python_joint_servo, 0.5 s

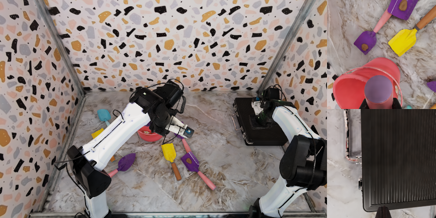R joints -10 103 82 -50 6 -14, 397 -401 135, 33 -17 -93, 0 -98 18, 0. L joints -43 104 116 -81 -2 78, 293 40 270, 31 -22 -93, -80 47 -38, 20. Camera -132 58 876, 65 0 -76, 0 -100 0
right.servo_j([-0.180, 1.790, 1.436, -0.877, 0.109, -0.250])
right.gripper.move(0.000)
left.servo_j([-0.756, 1.815, 2.020, -1.421, -0.043, 1.368])
left.gripper.move(0.020)

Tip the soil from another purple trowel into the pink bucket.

left.servo_j([-0.950, 1.722, 1.791, -1.384, -0.222, 1.241])
left.gripper.move(0.000)
